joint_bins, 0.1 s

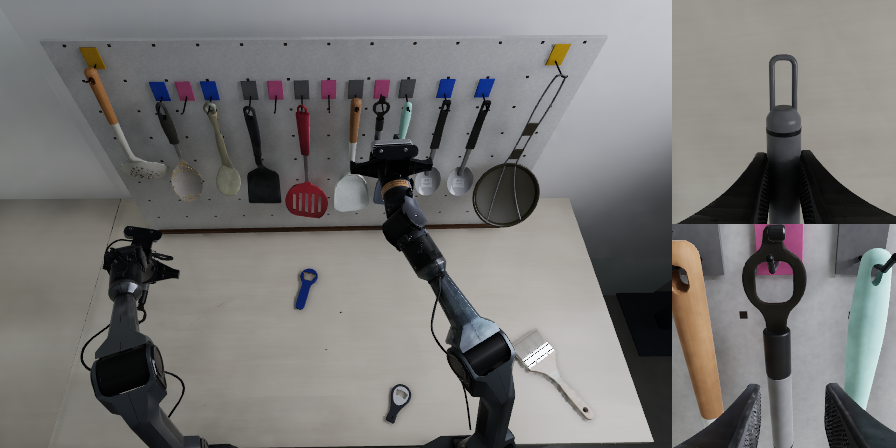R joints 28 112 -117 -57 30 57, 555 -119 457, 100 4 -9, 4 -100 -2, 35. L joints 19 107 -82 4 50 22, 419 446 156, 35 16 -92, -8 -98 -21, 16. Camera -115 23 1181, 54 -3 -84, -4 -100 1

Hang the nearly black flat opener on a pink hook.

133 112 150 133 131 140 92 123 114 133 130 120 120 0
